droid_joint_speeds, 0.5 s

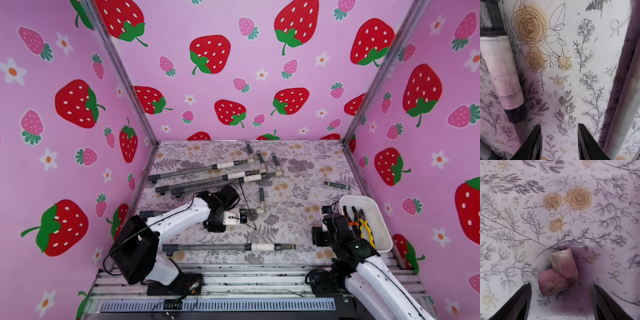R joints 18 30 17 -44 9 13, 179 -277 46, 57 1 -82, 1 -100 -1, 63. L joints -42 84 54 -54 -8 51, 210 148 66, 15 4 -99, -99 4 -15, 36. Camera -133 45 894, 64 1 -77, -1 -100 -2

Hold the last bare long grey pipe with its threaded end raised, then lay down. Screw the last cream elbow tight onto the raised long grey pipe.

[0.00, 0.00, 0.00, 0.00, 0.00, 0.00, 0.32, -0.29, 0.22, 0.16, -0.11, 0.22, -0.29, 0.61]
